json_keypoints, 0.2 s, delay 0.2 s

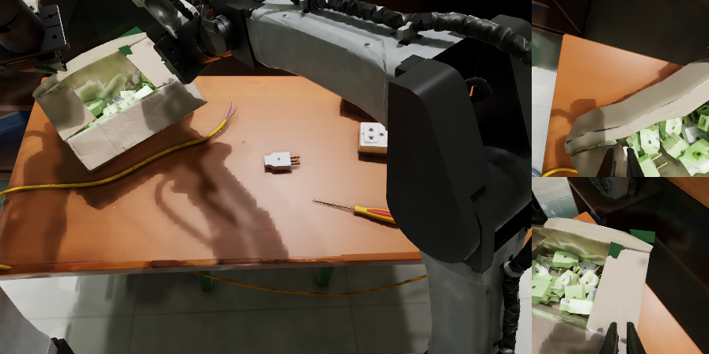R 464 126 144, 45 60 -66, 80 -59 1, 9. L 456 299 132, 29 2 -96, 24 -97 5, 12. Camera 28 3 564, 46 -3 -89, -4 -100 1
{"right": {"points": [409.3, 54.0, 222.8, 451.7, 135.1, 143.8, 475.4, 117.6, 144.1]}, "left": {"points": [421.7, 296.6, 246.6, 460.0, 284.1, 132.5, 452.3, 314.8, 130.9]}}

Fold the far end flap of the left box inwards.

{"right": {"points": [382.4, 21.9, 270.8, 409.5, 121.1, 198.5, 470.5, 78.0, 200.9]}, "left": {"points": [366.9, 302.5, 310.6, 419.6, 260.6, 200.6, 398.3, 352.6, 196.0]}}
